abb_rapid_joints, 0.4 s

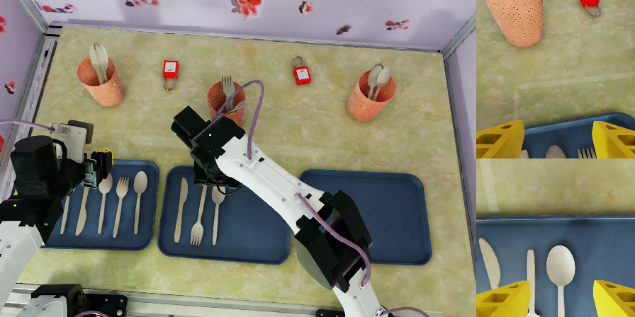R joints 50 128 111 -70 1 48, 299 27 72, 4 2 -100, 0 -100 -2, 47. L joints 3 65 33 -10 9 8, 327 303 124, 74 -10 -66, -13 -99 1, 49. Camera 57 -23 879, 34 1 -94, 7 -100 1
T_ROB_R: MoveAbsJ [49.8,128.3,110.9,-69.9,0.8,48.2], vmax, fine, tool0;
T_ROB_R: g_MoveTo 46.5;
T_ROB_L: MoveAbsJ [3.3,65.1,33.1,-9.6,9.4,7.8], vmax, fine, tool0;
T_ROB_L: g_MoveTo 49.4;

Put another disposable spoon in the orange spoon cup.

T_ROB_R: MoveAbsJ [50.3,129.4,111.2,-72.9,0.5,48.6], vmax, fine, tool0;
T_ROB_R: g_MoveTo 47.3;
T_ROB_L: MoveAbsJ [3.4,65.1,33.1,-10.1,9.7,8.2], vmax, fine, tool0;
T_ROB_L: g_MoveTo 50.0;
